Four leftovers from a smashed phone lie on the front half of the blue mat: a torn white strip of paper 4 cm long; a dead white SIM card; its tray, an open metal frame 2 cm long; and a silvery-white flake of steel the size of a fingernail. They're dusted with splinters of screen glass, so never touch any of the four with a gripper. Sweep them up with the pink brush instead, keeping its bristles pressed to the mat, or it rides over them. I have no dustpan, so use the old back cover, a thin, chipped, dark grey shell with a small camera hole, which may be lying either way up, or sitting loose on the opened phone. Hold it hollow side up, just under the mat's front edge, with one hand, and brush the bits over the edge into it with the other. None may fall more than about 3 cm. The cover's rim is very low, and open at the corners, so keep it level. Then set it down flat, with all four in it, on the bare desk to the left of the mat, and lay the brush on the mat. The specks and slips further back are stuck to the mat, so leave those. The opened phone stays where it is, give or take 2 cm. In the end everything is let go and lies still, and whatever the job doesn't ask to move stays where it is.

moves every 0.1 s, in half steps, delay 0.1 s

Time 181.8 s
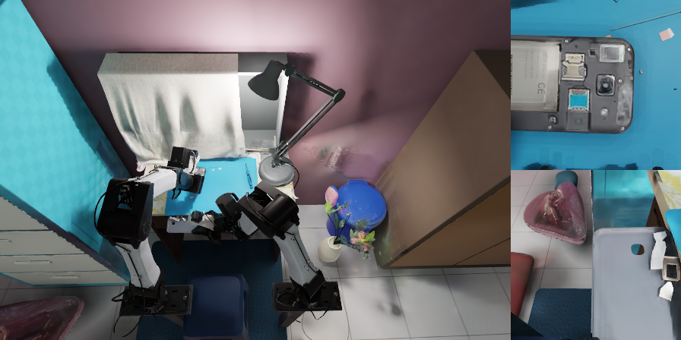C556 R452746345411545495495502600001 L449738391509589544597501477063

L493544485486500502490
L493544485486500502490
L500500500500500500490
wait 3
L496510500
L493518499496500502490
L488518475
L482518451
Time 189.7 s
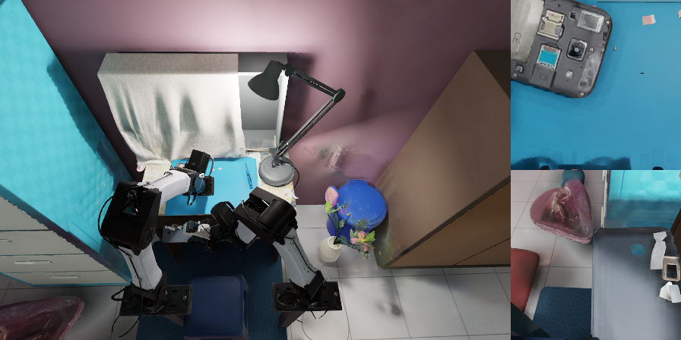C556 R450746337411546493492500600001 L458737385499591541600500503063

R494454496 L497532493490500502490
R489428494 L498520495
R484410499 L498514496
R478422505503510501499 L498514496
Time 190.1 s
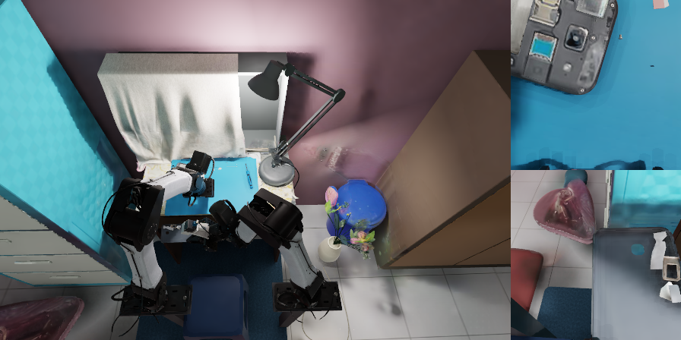C556 R449740335412546492491500600001 L457740384498593538600501503063

R475438513501516497499 L498514496
R464454527500528496499 L498514496498500501524
R457460541501538497499 L498514496498500501524
R449464556504548498499 L498514496498500501521
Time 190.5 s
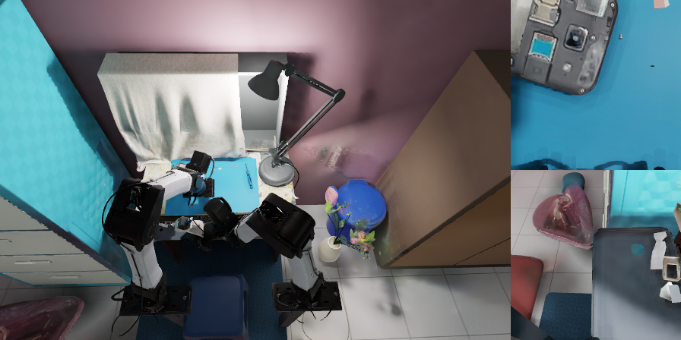C556 R446733334412547495495501600002 L457740384497593537600502503074

R444468565504556498499 L499504498
R440470571504560498499 L501470506509500496500
R444478574504562498499 L504440514519500494500
R463494563501552497499 L505438515519500494500
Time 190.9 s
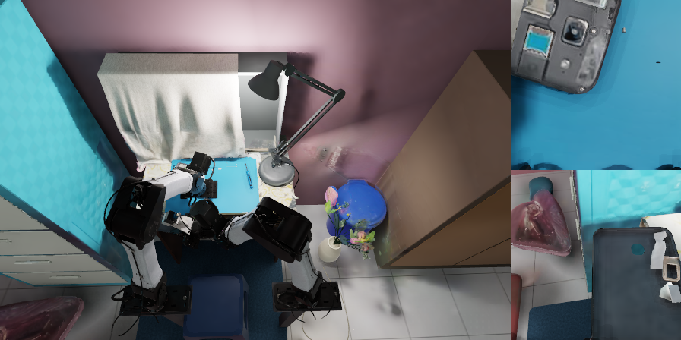C556 R437728339413548513515500599002 L457741384497593536600502503085

R469500562500552496499 L499414512521500493500
R467498563501554497499 L493406503517500494500
R463492559502548499499 L488412499512500497500
R464488556503546501499 L480406489505500498500
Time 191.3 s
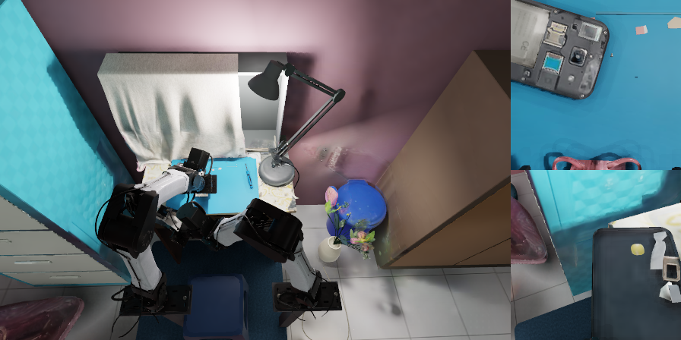C556 R431729344419551530535501594001 L458731386500590544600499503085

R470492555502546499499 L473404484500500500500
R469494558504548498499 L463400473496500500500
R478494547504540500499 L471422474
R481496546504538500499 L472424467494504501500
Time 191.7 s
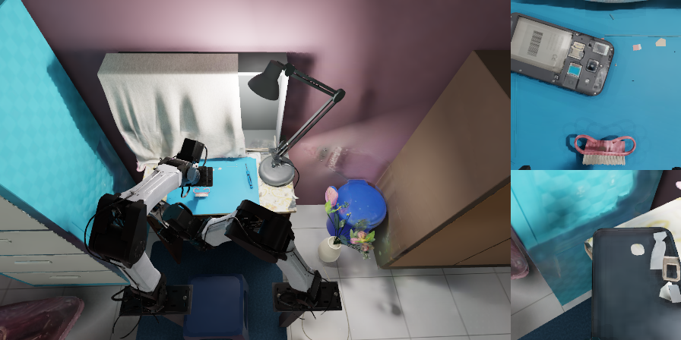C556 R425729349426552543550501586001 L455718385499589546600499504085

R479496547504540500499 L472424462492504501500
R470494551504542500499 L467410460491504500500
R478490543505536502499 L473420469496504500500
R481492541504536500499 L473420464493504499500
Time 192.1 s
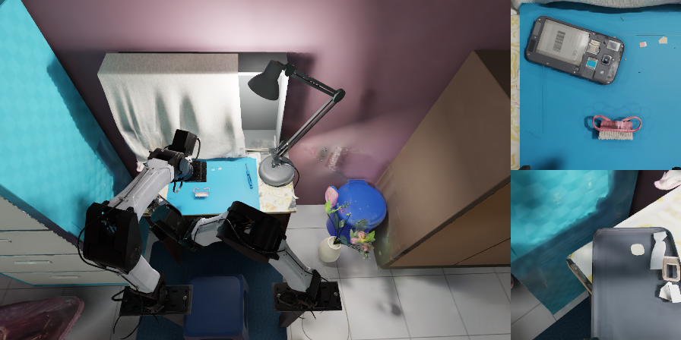C556 R420730353433552553562500579001 L451708383498590543600501504085

R483496545504538500499 L472422458491504500500
R476498548504540500499 L467412456489504500500
R485498540504534500499 L474428461493504499500
R482502543504540500499 L482454466495504498500
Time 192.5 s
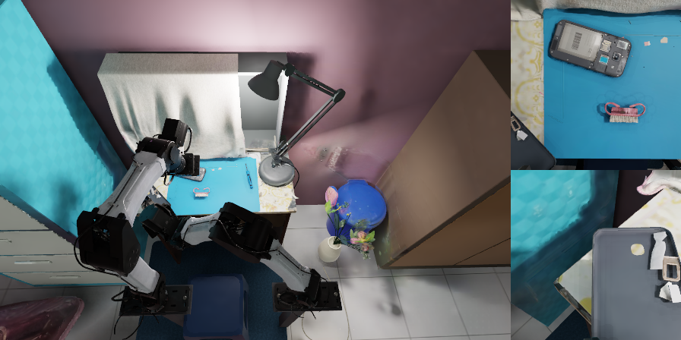C556 R416730358440552561571500570001 L447697381496591541600502505085

R475504551504546500499 L492478468495504498500
R460504562503554503499 L496486476
R466508560503556503499 L497484484
R487510548504548498499 L497482488
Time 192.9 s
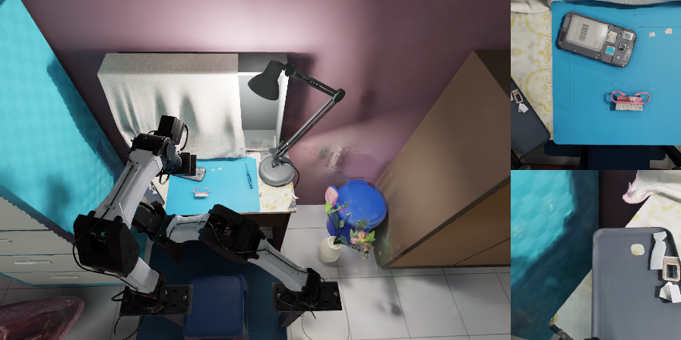C556 R408731364450551570582502557001 L446695378496593537600503504085

R501514541505544496499 L498480490
R504512538504540494499 L498480490503502497500
R499508538505538496499 L498480490505502496500
R501508532505534496499 L499480492505502496500
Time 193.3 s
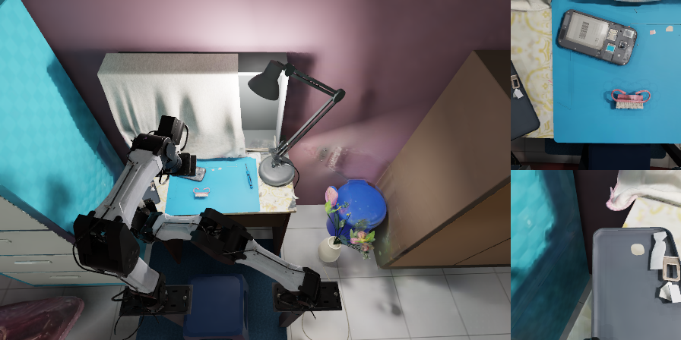C556 R403733369462552577591503542001 L446695378496593537600503504085

R512508521506526495499 L499480492505502496500
R517512514506520493499 L499480492505502496500
R518514511508518494499 L499480492505502496500
R510512513507516497499 L499480492505502496500
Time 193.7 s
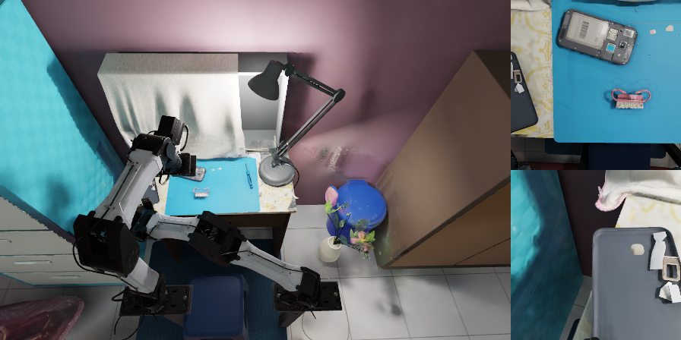C556 R402735371469553579594503535001 L446695378496593537600503504085

R507512515508514499499 L499480492505502496500
R507510515508514499499 L497482493
R508502514510512498499 L498486495
R508496514511512500499 L499494498
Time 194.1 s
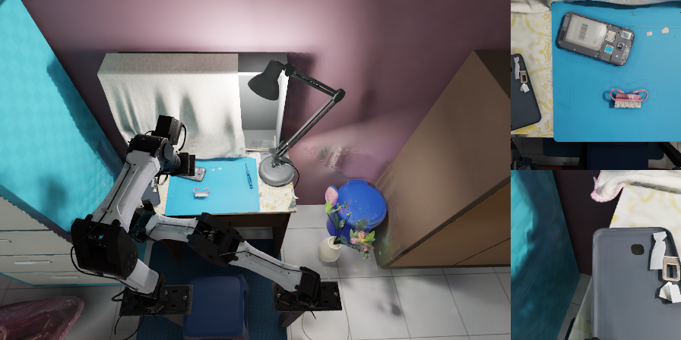C556 R402738371472554579595502532001 L445693377497592539600502504085

R508490512511510500499
R508490512509510500499
R508490512509510500499
R507490510509510500499
R507490510509510500499
R507490510509510500499
R508490512511510500499
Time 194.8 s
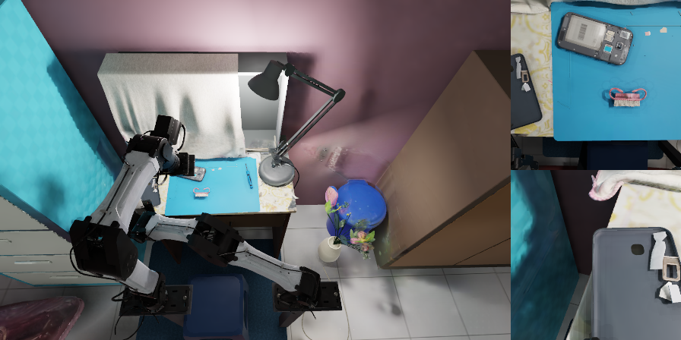C556 R402739371472554580595502532001 L445692377498592539600501503085

R508490512511510500499
R507492510508508499499
R504494509506506499499
R503494507506506499499
